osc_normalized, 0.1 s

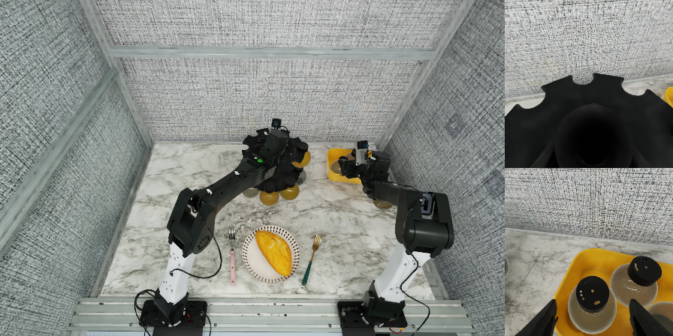R 532 -334 133, 90 15 -42, 16 -99 0, 68. L 518 -13 247, 90 -14 -41, -17 -99 -3, 49. Camera -126 66 888, 63 0 -77, 0 -100 0

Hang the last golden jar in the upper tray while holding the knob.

[0.023, 0.004, -0.040, 0.001, 0.006, 0.000, -0.46, -0.001, 0.000, 0.018, -0.010, -0.010, -0.001, -0.46]
